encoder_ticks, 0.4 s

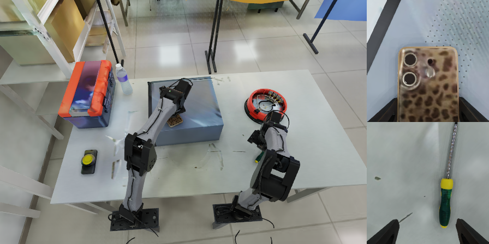R joints -28 91 62 -47 5 18, 286 -389 81, 17 -17 -97, -72 -70 -1, 75. L joints -29 125 126 -74 -22 -51, 456 54 177, 41 21 -89, 43 -90 -1, 74. Camera -106 10 956, 54 -2 -84, -6 -100 -1
1732,3087,2758,1515,2099,2248,75,1720,3471,3476,1209,1798,1464,74

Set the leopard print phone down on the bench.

1739,3079,2786,1477,2114,2265,75,1733,3459,3456,1219,1808,1469,68
